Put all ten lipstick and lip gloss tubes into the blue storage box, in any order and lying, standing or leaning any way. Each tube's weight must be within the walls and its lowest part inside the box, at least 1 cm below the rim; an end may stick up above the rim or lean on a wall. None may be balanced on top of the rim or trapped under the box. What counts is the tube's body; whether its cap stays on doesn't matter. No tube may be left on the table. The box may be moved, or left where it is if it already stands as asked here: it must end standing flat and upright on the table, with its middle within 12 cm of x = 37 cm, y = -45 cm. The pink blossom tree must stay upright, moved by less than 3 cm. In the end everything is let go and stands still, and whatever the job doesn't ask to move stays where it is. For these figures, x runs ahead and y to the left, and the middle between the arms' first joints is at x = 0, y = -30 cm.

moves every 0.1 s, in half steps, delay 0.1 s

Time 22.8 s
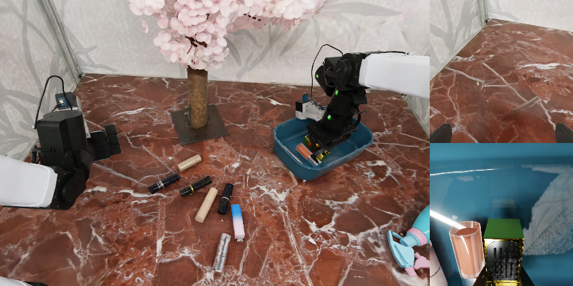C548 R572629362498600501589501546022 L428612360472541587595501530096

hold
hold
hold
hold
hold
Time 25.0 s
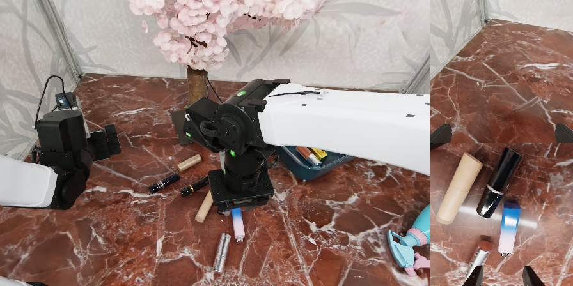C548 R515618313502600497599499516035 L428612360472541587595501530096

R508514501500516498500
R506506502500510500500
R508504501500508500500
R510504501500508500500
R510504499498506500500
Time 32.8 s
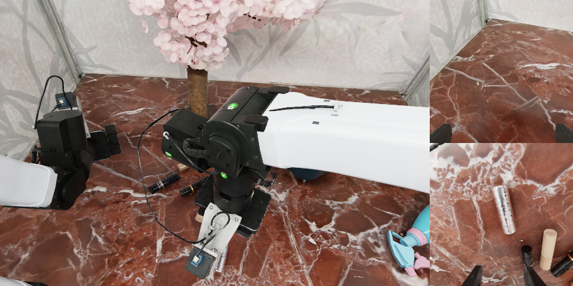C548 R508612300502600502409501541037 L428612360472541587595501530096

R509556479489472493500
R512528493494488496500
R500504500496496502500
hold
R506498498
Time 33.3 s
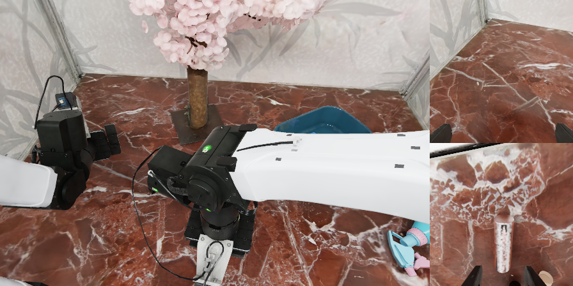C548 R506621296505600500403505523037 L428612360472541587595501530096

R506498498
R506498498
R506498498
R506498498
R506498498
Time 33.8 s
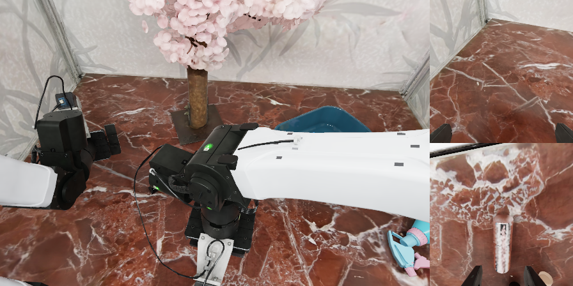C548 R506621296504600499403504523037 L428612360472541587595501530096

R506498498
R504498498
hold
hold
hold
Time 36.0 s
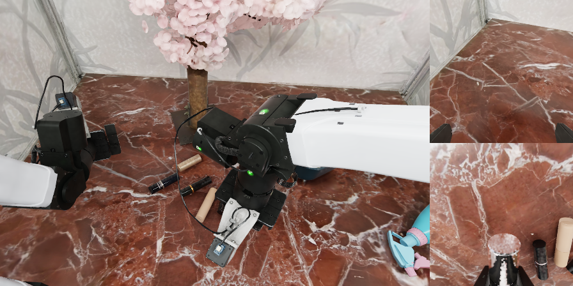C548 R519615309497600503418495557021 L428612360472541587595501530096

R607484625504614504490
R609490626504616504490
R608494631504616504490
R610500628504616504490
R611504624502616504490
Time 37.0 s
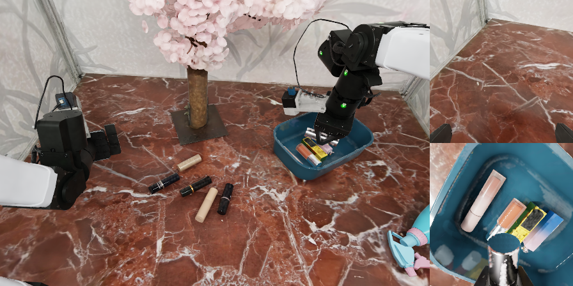C548 R569612359499600509551493586021 L428612360472541587595501530096

R578576635519600515490
R546588579511570509490
R518588533500546506490
R501554514500526504490
R491530513502514502490
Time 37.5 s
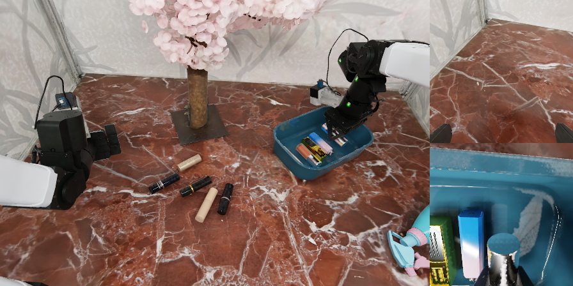C548 R584626372500600509586496552021 L428612360472541587595501530096

R491518521506508502490
R493516521506506502490
R491516519506504502490
R493516517506504500490
R493514515
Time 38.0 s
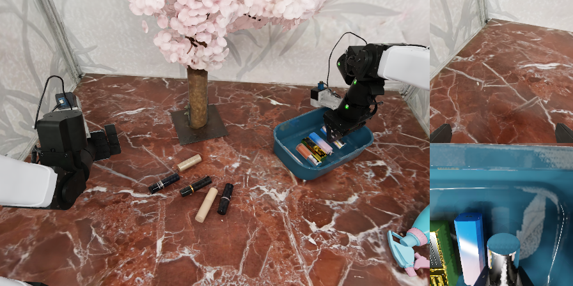C548 R584627372499600509588496548021 L428612360472541587595501530096

R495512508
R496508504
hold
hold
hold
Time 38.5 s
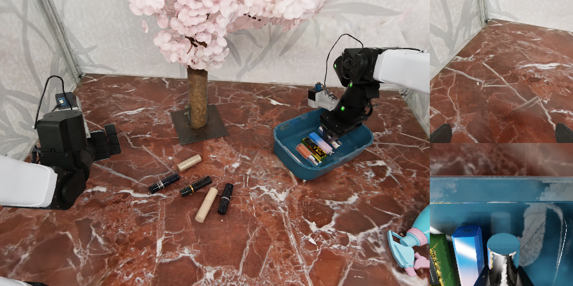C548 R583629374499599511588496547021 L428612360472541587595501530096

hold
hold
hold
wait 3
R495448488500494500514
R488400479500488500514
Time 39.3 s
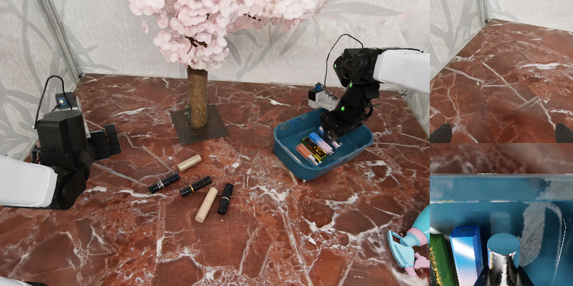C548 R583629374500599511588495547021 L428612360472541587595501530096

R453372461504468500513
R418352450512446501500
R378360447528426500500
R354388446536416501500
R342426447546412503500
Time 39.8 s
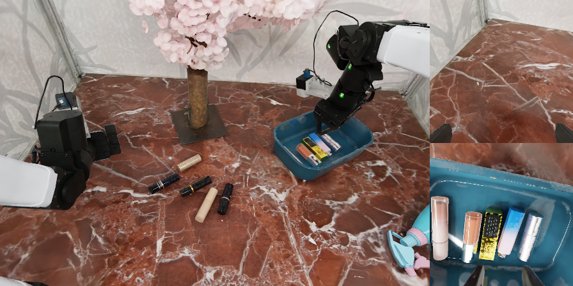C548 R569611365498599515573492568034 L428612360472541587595501530096

R336444456557412506500
R343464441538412503500
R347466433522414496500
R351480433499414488500
R362498422482414477500
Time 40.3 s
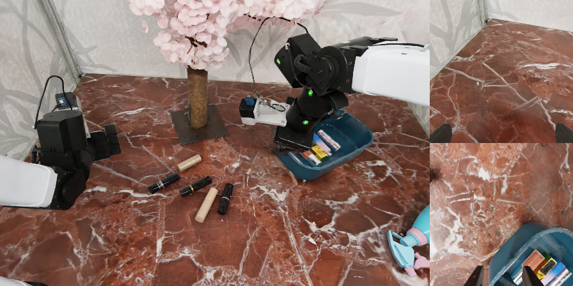C548 R537607348487596524524479595034 L428612360472541587595501530096

R363504434478414472500
R369514431473412466500
R347526465497416480500
R329532498518418501500
R398558497512440501500
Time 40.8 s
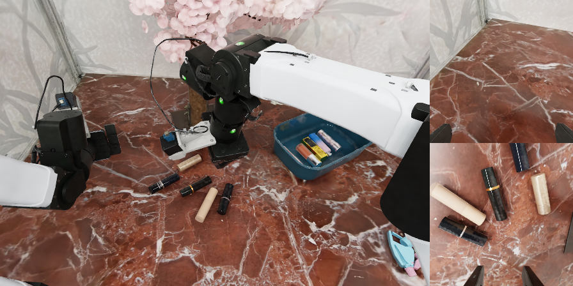C548 R501610339488599513468484593034 L428612360472541587595501530096

R463578493502460494500
R502556496500480494500
R508532503500490496500
R501508512502494502500
R497496514
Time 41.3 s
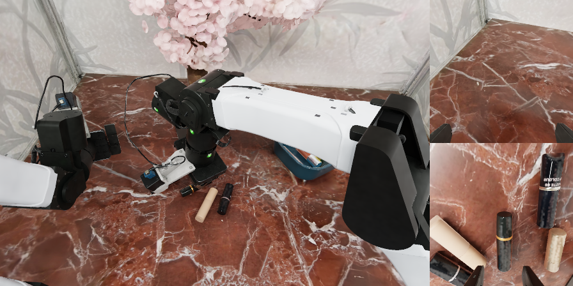C548 R493621335489599511448485584034 L428612360472541587595501530096

R499496512
R501498510
R503498508
R500498506
R498498504
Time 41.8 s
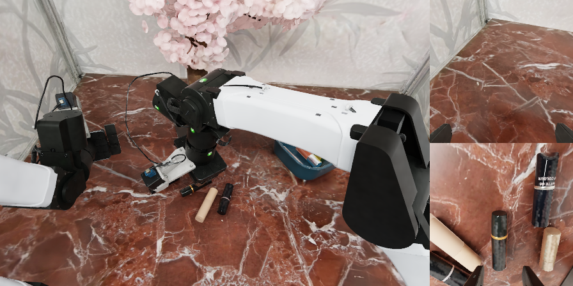C548 R493621336488599512447484583034 L428612360472541587595501530096

hold
R496498500
hold
hold
hold
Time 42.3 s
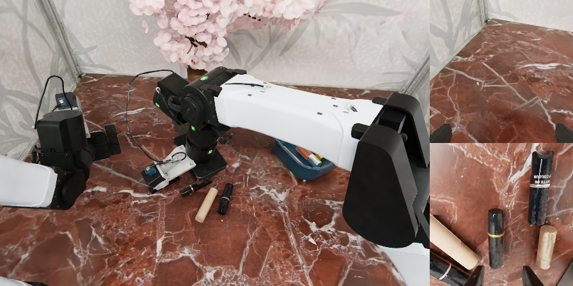C548 R493620337488598512447483583034 L428612360472541587595501530096

hold
hold
hold
hold
R489520511504502506505
R479542522509504511505
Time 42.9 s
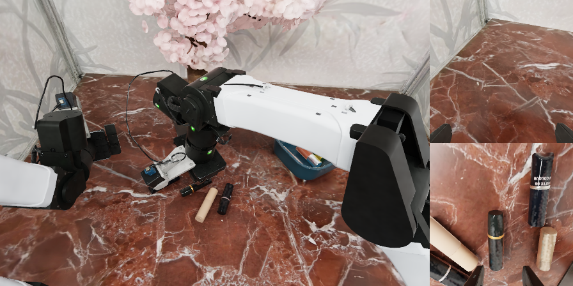C548 R492621337487598512447483583035 L428612360472541587595501530096

R489560515505504508500
R504566502500504502500
R508550497
R508536495500502500500
R508520493498502498462
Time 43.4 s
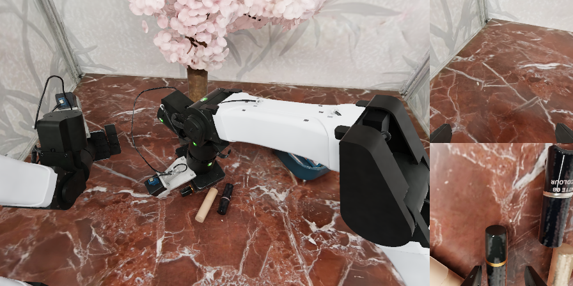C548 R492630337486598513447482583038 L428612360472541587595501530096

R510510493498502498462
R517458491498506498482
R523406488498510500482
R557370488496526502482
R587342490498542506490
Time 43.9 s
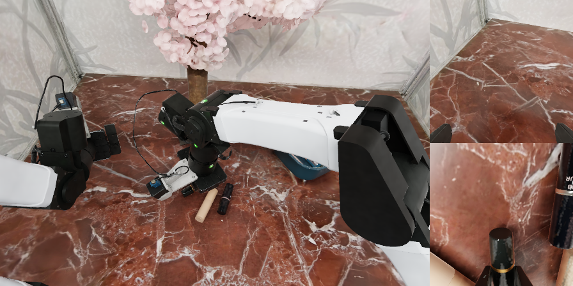C548 R494629336488599511448484584019 L428612360472541587595501530096

R624348501501560510490
R649376509501572512490
R668430516495580510490
R672466522493582509490
R671486530492582507490
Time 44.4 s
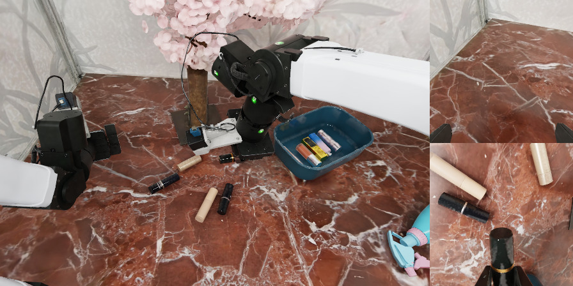C548 R520607340487598516485483597019 L428612360472541587595501530096

R665488536494582506490
R656494551494580506490
R653504561494580506490
R648506572494580506490
R640508580494580506490
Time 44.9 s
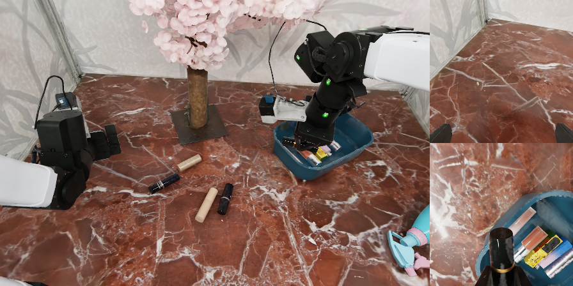C548 R555608351494599514538489592019 L428612360472541587595501530096

R629520593496578506490
R623528595496578506490
R604552601502572506490
R586570610511568507490
R548582557502548504490
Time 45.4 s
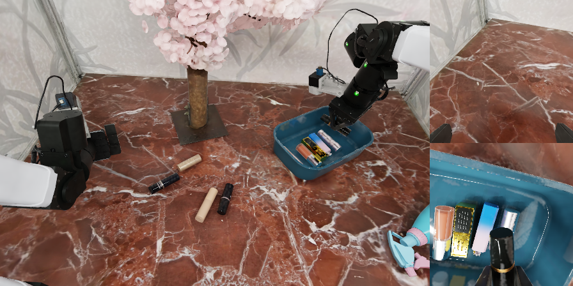C548 R583616373498599516578492562019 L428612360472541587595501530096

R523582512494532502490
R503546490496516500490
R497520490498510500490
R498506500502506498490
hold
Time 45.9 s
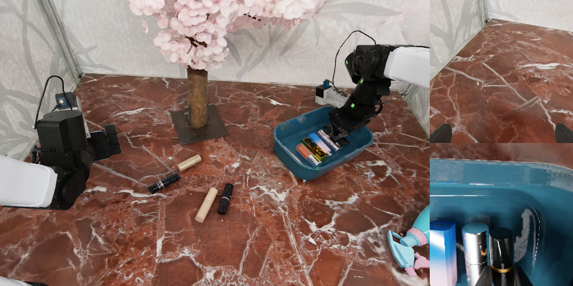C548 R588628376498599513587495549019 L428612360472541587595501530096

hold
hold
hold
R498500496
R498498496
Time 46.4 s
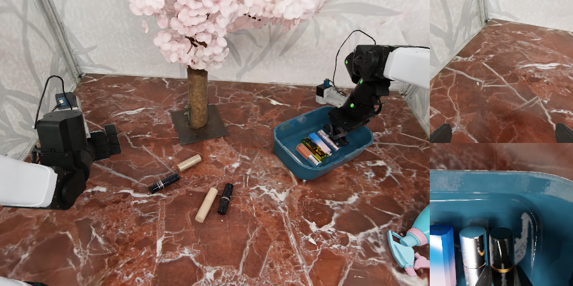C548 R588628377498599514588495547019 L428612360472541587595501530096

R498496498
R500494500
R502492500
R502492500
R500492500
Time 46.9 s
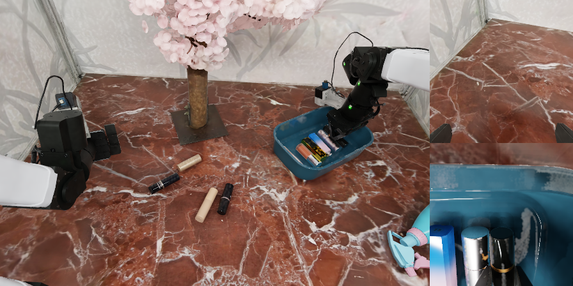C548 R588629376500599513588494547019 L428612360472541587595501530096

R500492502
R500492502
R495442488502492500514
R490392475502486498514
R456370449502456494513
R425368431503428490500
R387406410501402486500
R368452393495388480500
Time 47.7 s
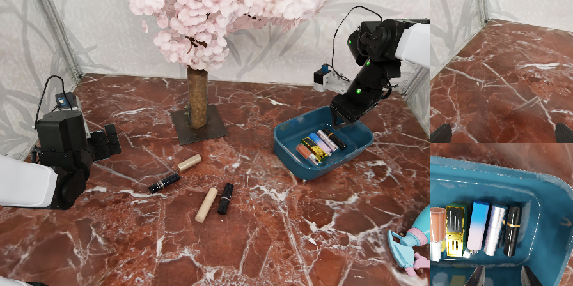C548 R580610370499598518576489563032 L428612360472541587595501530096

R360492394497382480500
R359506406503382482500
R363508406503380484500
R361502408503382486500
R363510406489380483500
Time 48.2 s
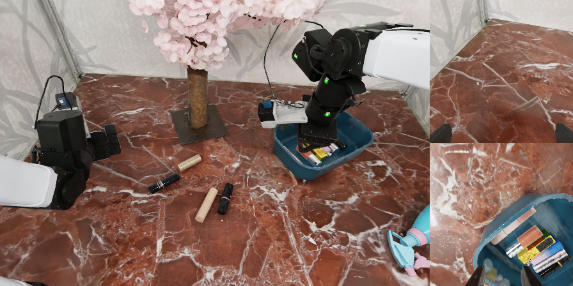C548 R549607347497599515511486598032 L428612360472541587595501530096

R364524399472380476500
R365528409470382476500
R363536414468382474500
R356546428479382483500
R344546445487384493500
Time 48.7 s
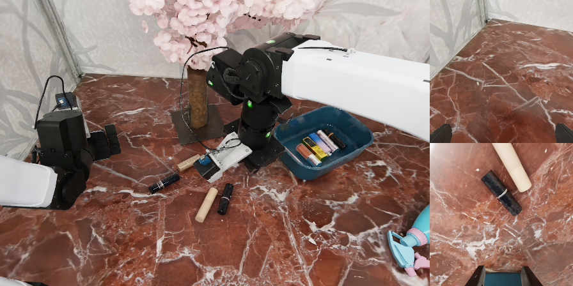C548 R516608331499600507439494579032 L428612360472541587595501530096

R395568459488410495500
R450590470487438491500
R498580476485464487500
R509558491489482491500
R504538498492490495500
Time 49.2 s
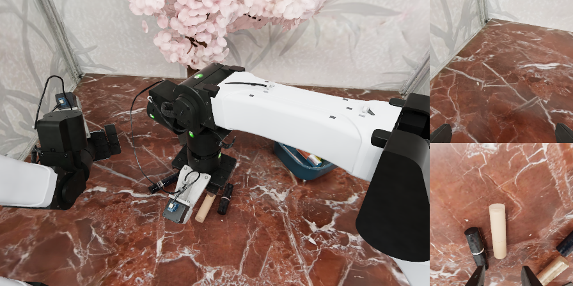C548 R498616324499600504410497543032 L428612360472541587595501530096

R506532496492494495500
R508530495492496495500
R508530495492496495500
R508528495492498495500
R508524495492498495500
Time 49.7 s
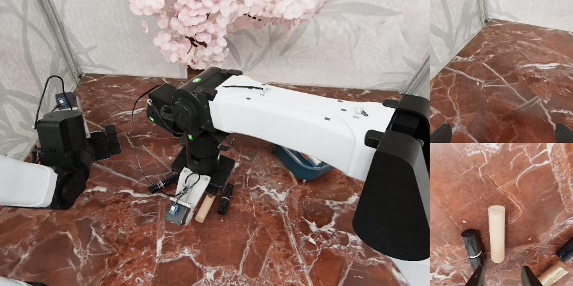C548 R497618324499600503408498540032 L428612360472541587595501530096

R508514497494500496500
R506502498
R504494498
R502494496
R500494498
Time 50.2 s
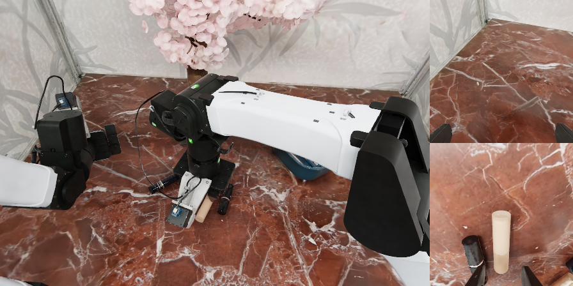C548 R498622324501600500408501539032 L428612360472541587595501530096

R500494498
R498494500
R496494502
R496494502
R496494502
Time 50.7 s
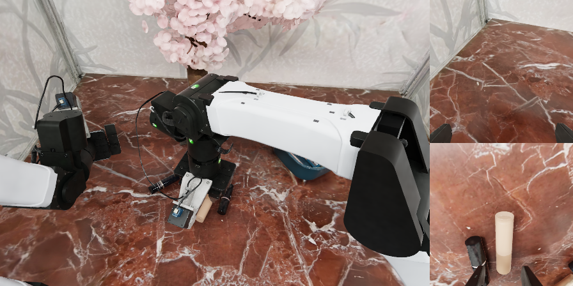C548 R499621323502600499408502539032 L428612360472541587595501530096

R496496502
hold
hold
R483524511507500508500
R468550524513500513500
R479566516511500509500
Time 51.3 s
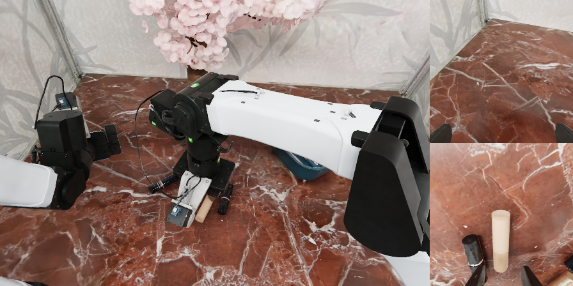C548 R498622324500600500408500539032 L428612360472541587595501530096

R494566506504500504500
R502550502
R502536502
R504526498502500500468
R506516496500500498468
